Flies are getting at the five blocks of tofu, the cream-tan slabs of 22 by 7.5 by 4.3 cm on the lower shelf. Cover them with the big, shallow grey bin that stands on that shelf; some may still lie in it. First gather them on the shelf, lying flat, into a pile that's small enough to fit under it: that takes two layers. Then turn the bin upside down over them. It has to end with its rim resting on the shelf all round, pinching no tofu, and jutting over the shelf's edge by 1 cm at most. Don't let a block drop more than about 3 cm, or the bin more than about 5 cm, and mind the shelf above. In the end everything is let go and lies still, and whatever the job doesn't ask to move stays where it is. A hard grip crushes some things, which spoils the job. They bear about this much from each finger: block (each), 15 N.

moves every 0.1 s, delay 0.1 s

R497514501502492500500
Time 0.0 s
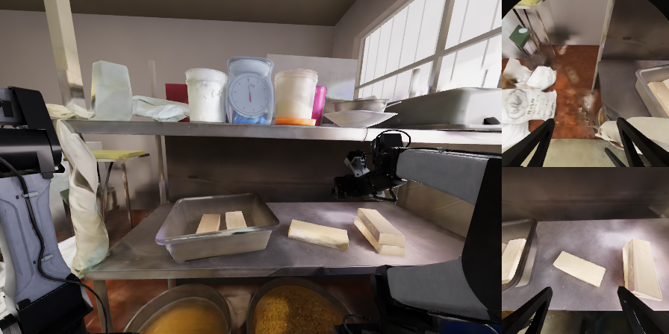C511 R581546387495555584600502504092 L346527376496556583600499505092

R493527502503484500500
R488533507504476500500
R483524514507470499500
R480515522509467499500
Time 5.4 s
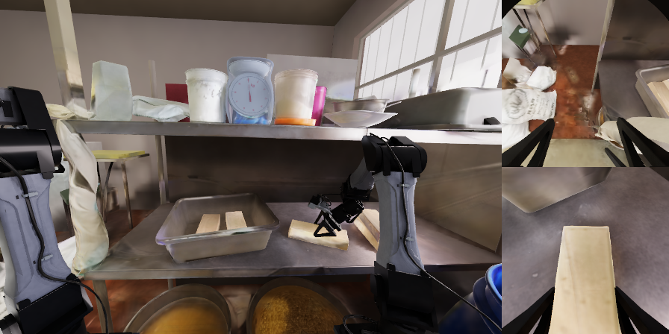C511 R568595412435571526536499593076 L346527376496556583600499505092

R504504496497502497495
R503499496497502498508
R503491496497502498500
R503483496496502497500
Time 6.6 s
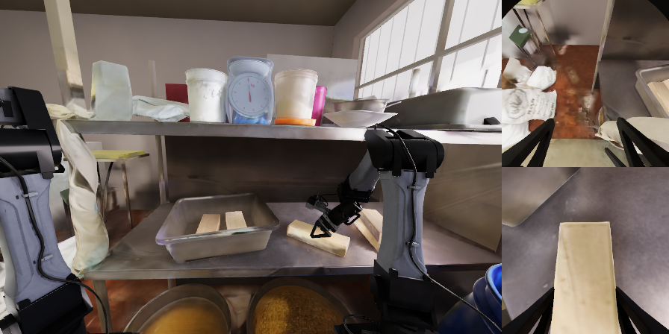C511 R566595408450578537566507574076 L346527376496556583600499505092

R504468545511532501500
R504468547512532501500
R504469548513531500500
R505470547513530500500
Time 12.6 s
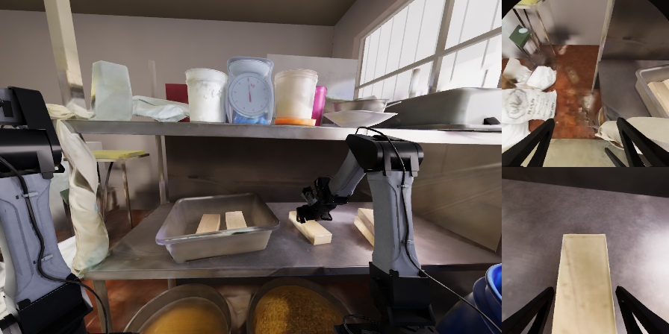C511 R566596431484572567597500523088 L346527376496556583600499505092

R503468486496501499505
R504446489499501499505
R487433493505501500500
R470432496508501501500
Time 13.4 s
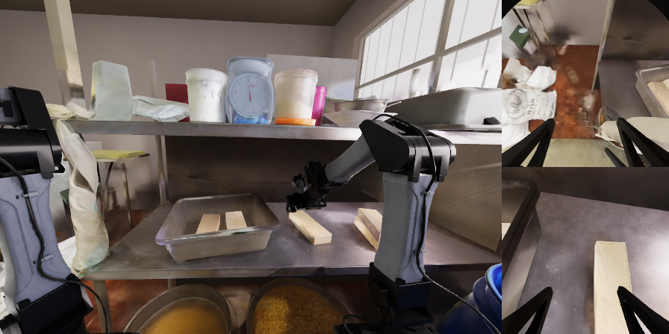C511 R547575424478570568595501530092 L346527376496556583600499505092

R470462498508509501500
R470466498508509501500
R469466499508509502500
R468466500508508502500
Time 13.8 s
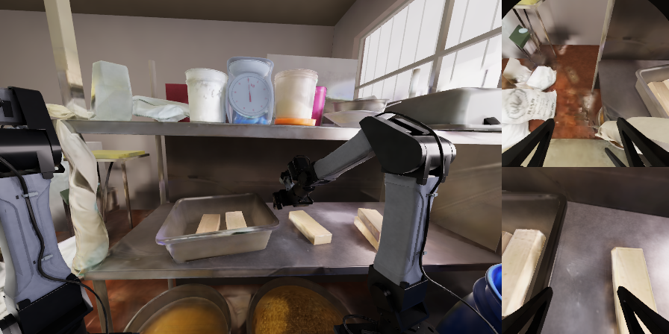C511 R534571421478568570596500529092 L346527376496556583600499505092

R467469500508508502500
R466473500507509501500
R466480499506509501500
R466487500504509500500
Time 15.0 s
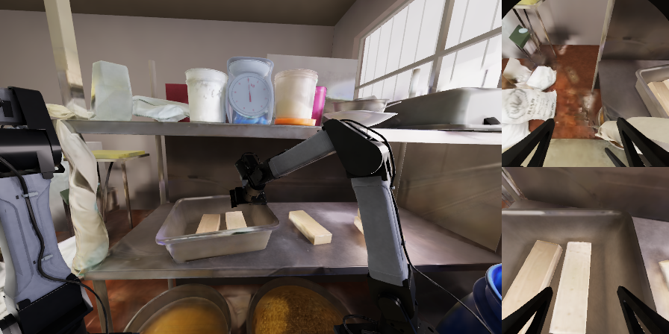C511 R492570417478567571596501529092 L346527376496556583600499505092

R488513501496507497500
R496512502497507497500
R502510503498507498500
R502511505499506498500
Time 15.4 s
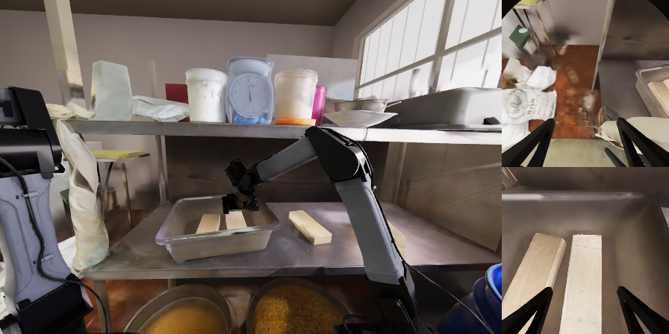C511 R487577416481572567596501527092 L346527376496556583600499505092

R502511504499505498500
R501508504499505498500
R501505505500505499500
R500503505500505499500
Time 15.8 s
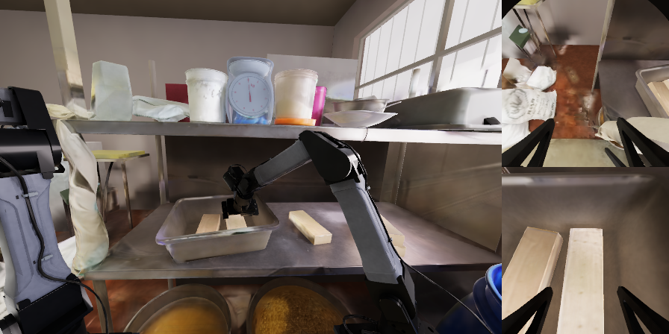C511 R488583416483574565597500526092 L346527376496556583600499505092

R500502505500504499500
R500502505500504499500
R500502505500504499500
R500500504500504500500
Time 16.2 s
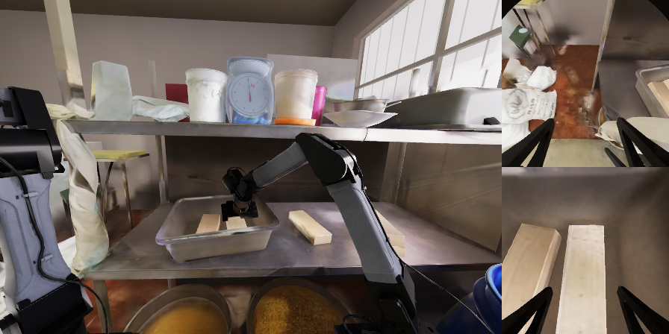C511 R487585416484575564597499525092 L346527376496556583600499505092

R501497504501503500500
R501495504501503500500
R501494504501503500500
R501494504501503500500
R501494504501503500500
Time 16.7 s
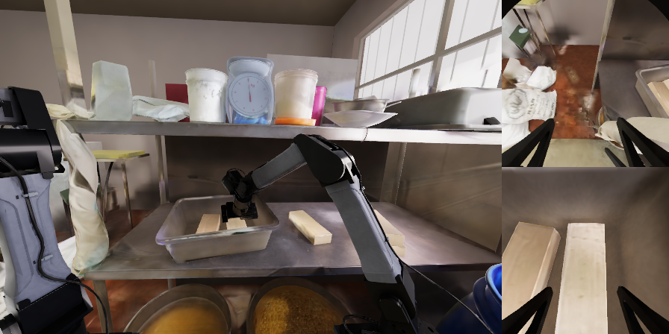C511 R487586417484575564597499525092 L346527376496556583600499505092

R501496503501503500500
R502498502501503499500
R504501501
R504501501
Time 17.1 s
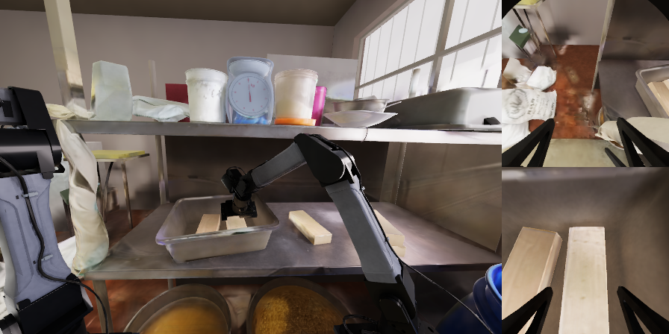C511 R487584417484575564597500523092 L346527376496556583600499505092

R503500501
hold
hold
hold
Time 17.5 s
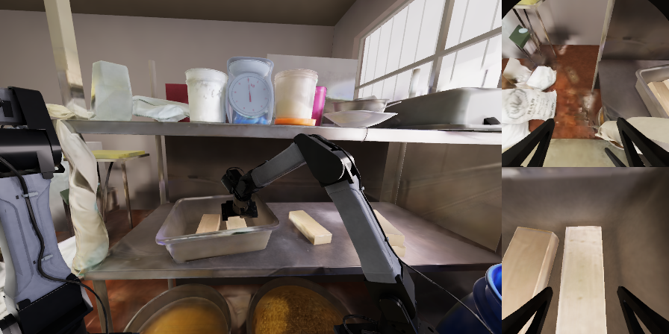C511 R488585417486575565598499522092 L346527376496556583600499505092

hold
hold
R495512505
R492524511502501501500
R492536514503501501500
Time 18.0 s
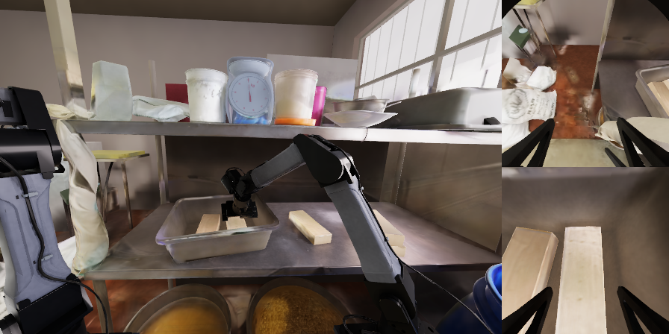C511 R487587418487575565598498521092 L346527376496556583600499505092

R493539515504500502500
R495522512505500504495
R498507509505500504495
R499499505504500503495
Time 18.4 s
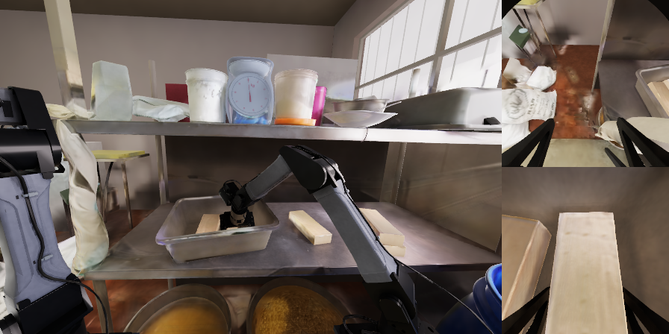C511 R485598421487574566598498521087 L346527376496556583600499505092

R500499504503500502495
R502501502502499501495
R503502502502500500495
R503502501501499500495
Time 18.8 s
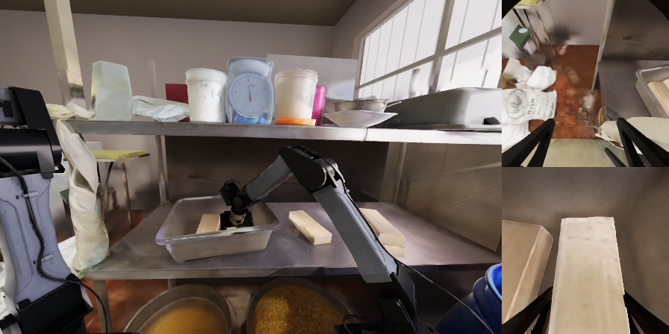C511 R485597421487573567598499520081 L346527376496556583600499505092

R501500500501499500495
R500500500500499500495
R499499500500499501495
R498499500500499501495
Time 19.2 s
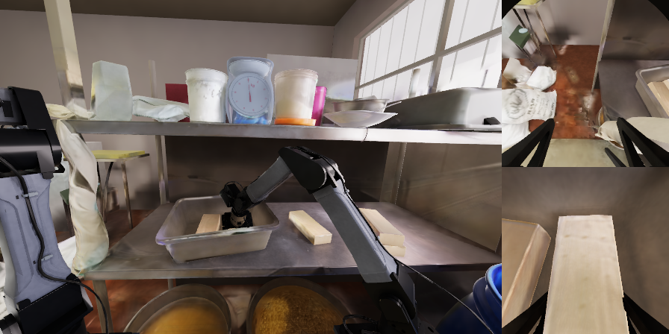C511 R485598421487572568598498520076 L346527376496556583600499505092

R498499500500499501495
R499488500500499501495
R499477500500499501508
R499461498
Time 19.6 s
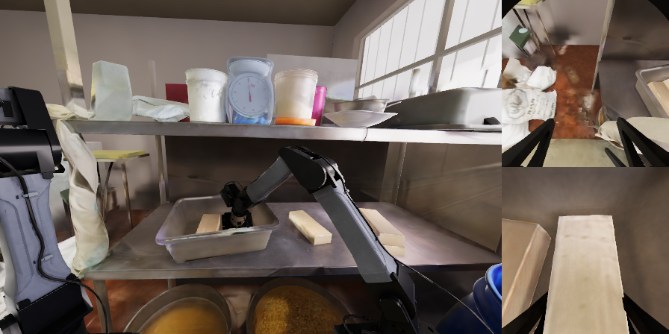C511 R485598421487572568598498520076 L346527376496556583600499505092

R500445496
R501429494
R500413494503499502500
R496415501507500505500
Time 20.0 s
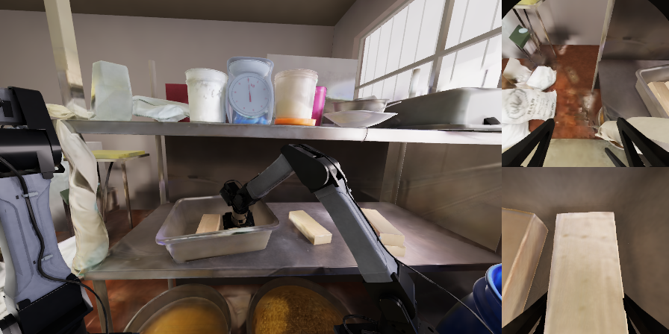C511 R489597417492579561597493522076 L346527376496556583600499505092

R492418509511501509500
R488425514513502511500
R487430516513502511500
R486431516513502512500
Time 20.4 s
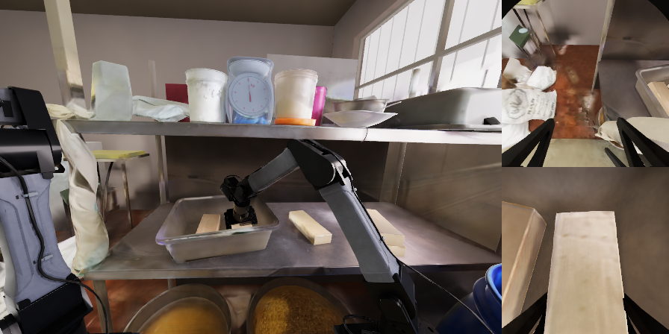C511 R490594415494581558597491523076 L346527376496556583600499505092

R485430518514502512500
R487417513515502513500
R490426510514502511500
R497429502512501508500
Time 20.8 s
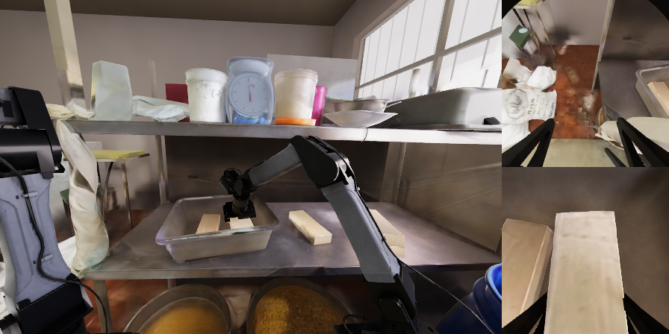C511 R487580418488576564597497523076 L346527376496556583600499505092

R501443495510501504500
R504452491508501502500
R503464493506501501500
R502473497506502501500
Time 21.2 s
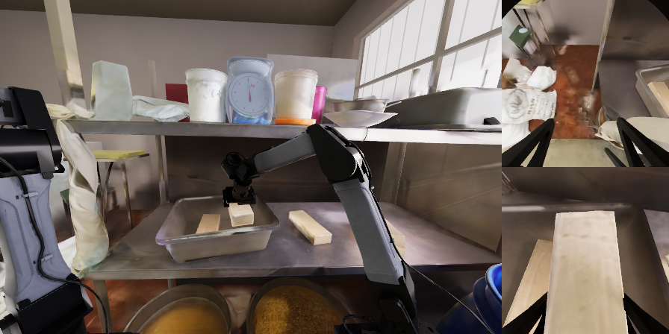C511 R487568416485572568597499523076 L346527376496556583600499505092

R502479501506502501500
R501482503505502501500
R500481504505502502500
R500481504506502502500
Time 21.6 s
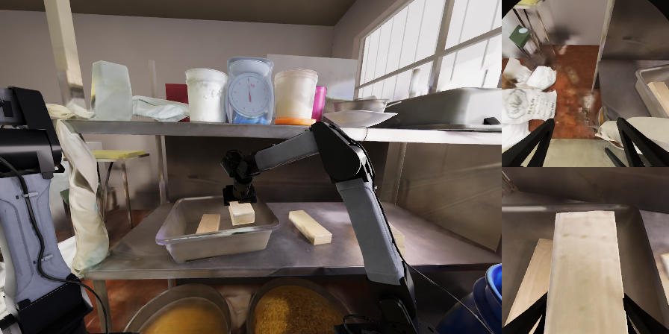C511 R488568415486572567597498523076 L346527376496556583600499505092

R499481504506502503500
R498483503505501503500
R497486503504501503500
R497492503503500502500
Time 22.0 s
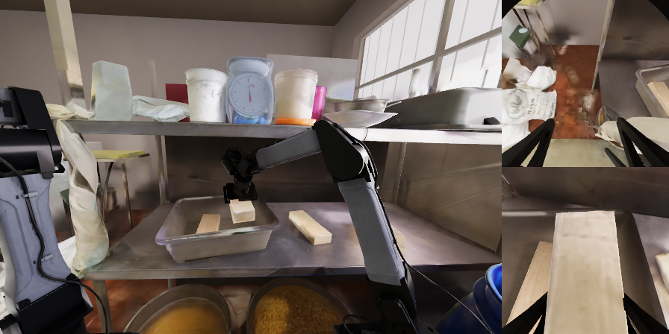C511 R488564415486570570598497522076 L346527376496556583600499505092

R497497503
R498501502
R498501501
R499502501
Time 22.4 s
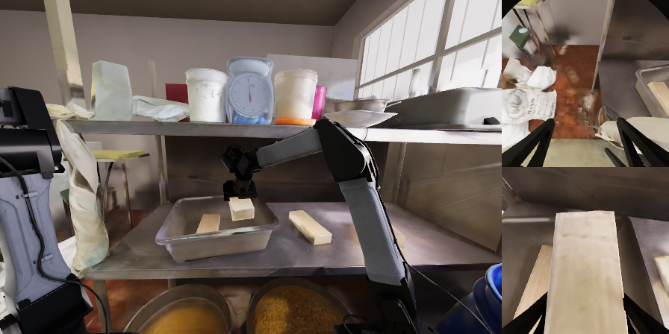C511 R488562416486568572598498521076 L346527376496556583600499505092

R499503501
R499503500
R500503500
R500504500
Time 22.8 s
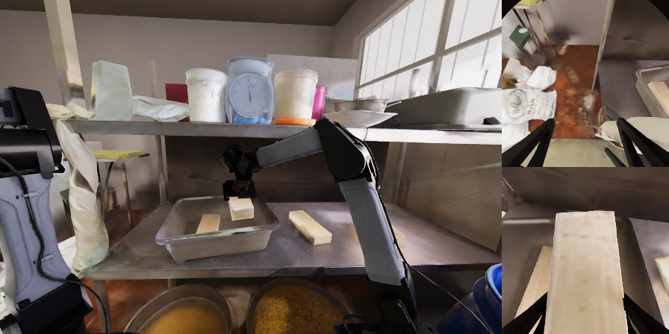C511 R488562416485568572598498522076 L346527376496556583600499505092

R500504500
R500503499
R500504499
R515501498
R529498497498499500500
R530498496
R538496497
R541496499
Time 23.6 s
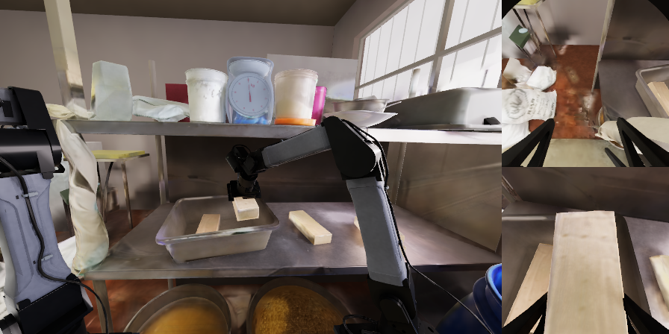C511 R494560416485568572598498522076 L346527376496556583600499505092

R541502496497498500500
R541505497497498500500
R540506498497497501500
R536507498497496501500
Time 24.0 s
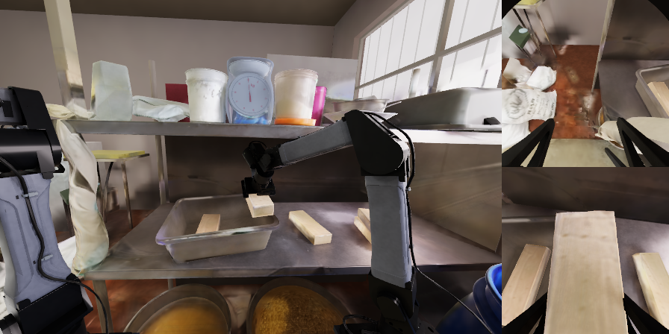C511 R509559416487568572598497520076 L346527376496556583600499505092

R537506499498496502500
R537505501498496502500
R533506500498495503500
R533507502498495503500
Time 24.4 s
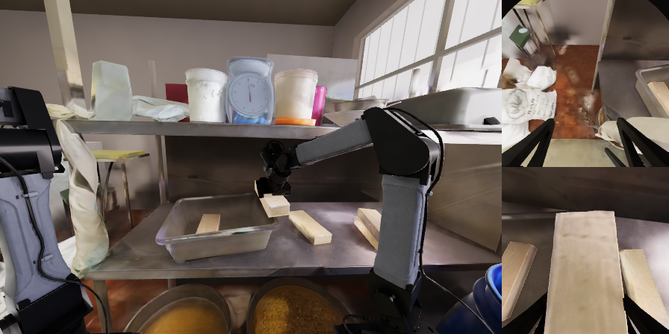C511 R524559417489569572598497518076 L346527376496556583600499505092

R533509503498494503500
R529510503498494503500
R525519506497494503500
R521527508497493503500
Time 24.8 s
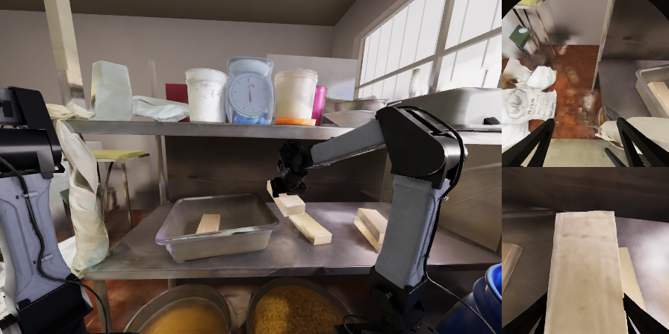C511 R537560419491569572599496517076 L346527376496556583600499505092

R513530508497493504500
R504539508496493504500
R495547509495493504500
R489552510495493504500
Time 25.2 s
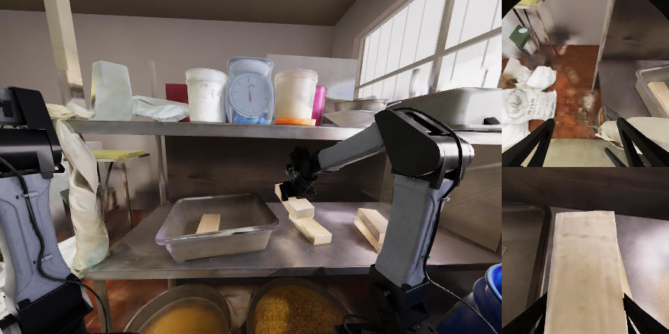C511 R544565422491569572599495516076 L346527376496556583600499505092

R488560509494493504500
R490560506494494504500
R492553505495495504500
R493545504496496504500
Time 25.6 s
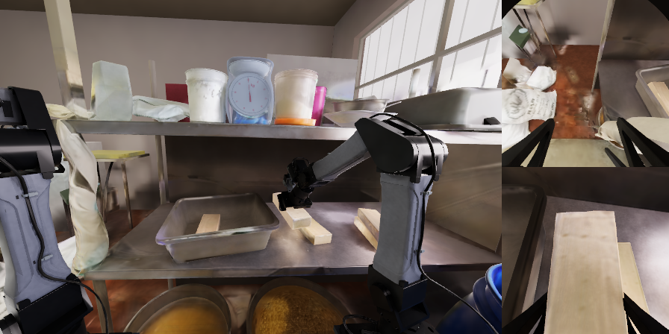C511 R542578424489572569598496519076 L346527376496556583600499505092

R492538504497496505500
R493534502497496505500
R493534500496496505500
R494534497496496504500
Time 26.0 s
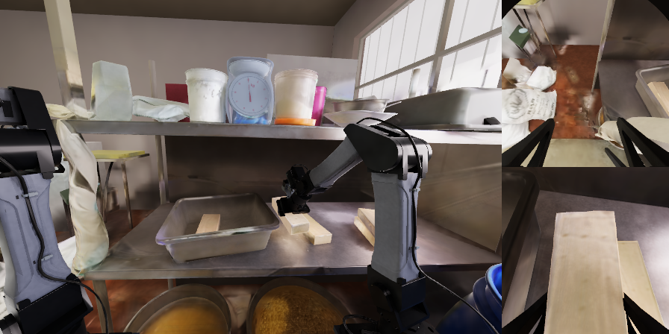C511 R542583426489570570598496519076 L346527376496556583600499505092

R494535496495496504500
R495535495494496504500
R494534495494496504500
R495533495494496504500
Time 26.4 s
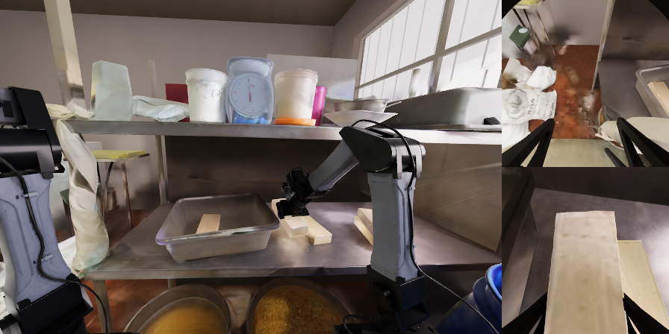C511 R542586427489570571598496519076 L346527376496556583600499505092

R495531494494496504500
R495529493494496504500
R495527492494496503500
R496527492494496503500
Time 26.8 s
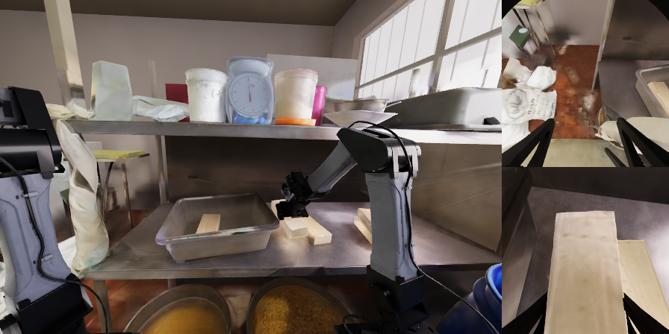C511 R541587427489570571598496519076 L346527376496556583600499505092

R496527492494496503500
R495527492494495504500
R496525492494496503500
R496517493495497503500
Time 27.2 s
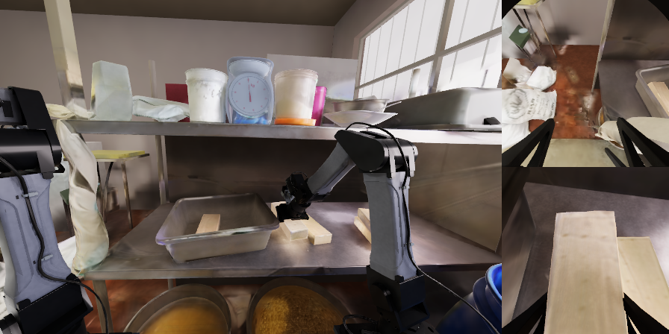C511 R541592426487572568598498521076 L346527376496556583600499505092

R496505497498498502500
R497497501
R498496502
R500497501
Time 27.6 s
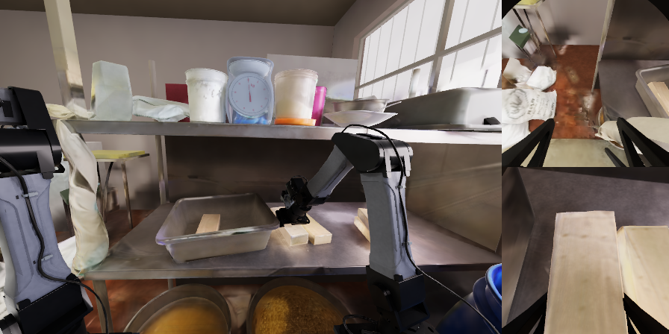C511 R540594424485573566597500523076 L346527376496556583600499505092

R500497502
R500497502
R500497501
R500497501
R500497501
R500497501
R500497501
R500497501
R500497501
R500505501
R500513501
R500517501
R500523500
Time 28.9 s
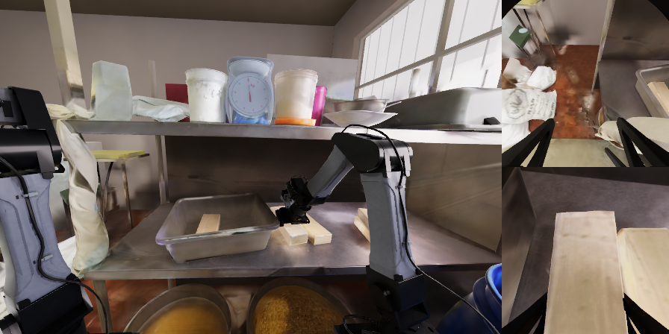C511 R540594426484571568597500523076 L346527376496556583600499505092

R501524496
R502521493497500499500
R502517493497500499514
R502514494498500499511
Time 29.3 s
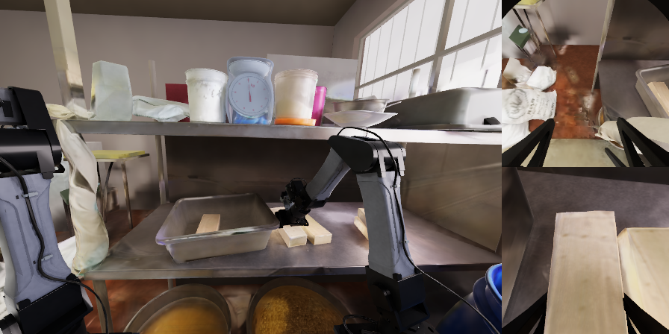C511 R540595428483569570597500523081 L346527376496556583600499505092

R503518490495500499506
R505529481489499497500
R506532478487499496500
R507533478487500496500
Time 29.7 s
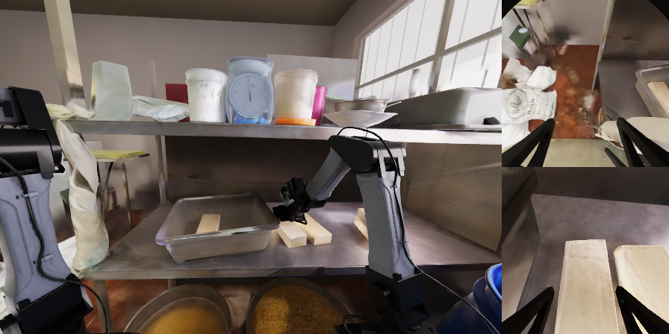C511 R539591431482564575597501523087 L346527376496556583600499505092

R508520477487500496500
R507504477488500496500
R506481480491500497505
R505458483495500498505
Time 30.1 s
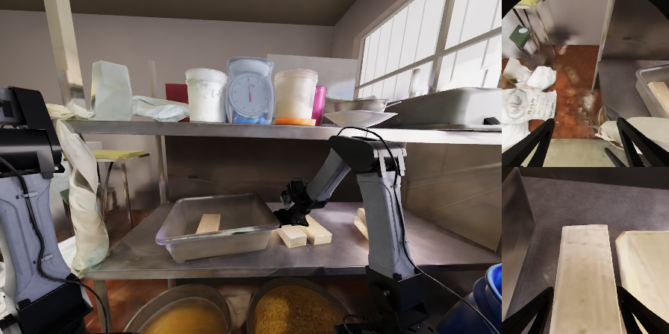C511 R540595425484571568597500523089 L346527376496556583600499505092

R502438488501500500500
R500429491504500501500
R488435488505500501500
R477442485505501501500
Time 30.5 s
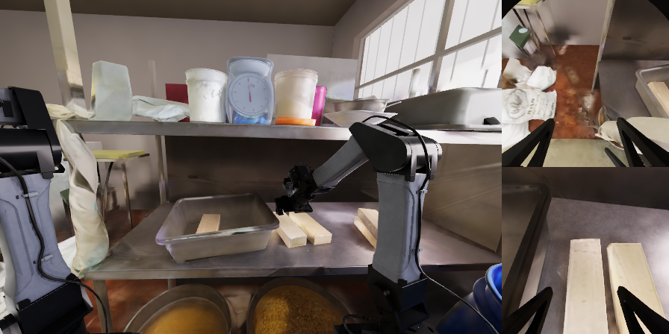C511 R540574424482566573597501523092 L346527376496556583600499505092

R465461483504502500500
R461475484503503500500
R464483487503505500500
R466486491503507500500
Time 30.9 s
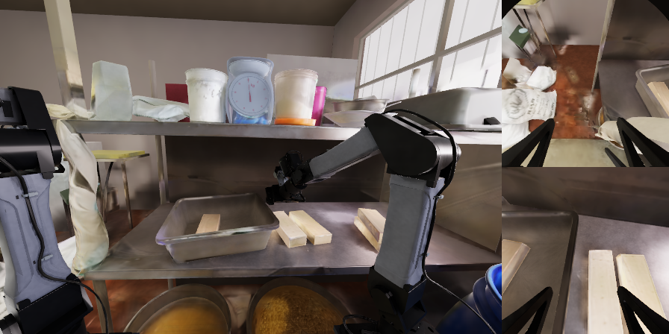C511 R526565419479562575596500527092 L346527376496556583600499505092

R465487494503508500500
R464492495502508500500
R464500495500508499500
R465504494499508498500
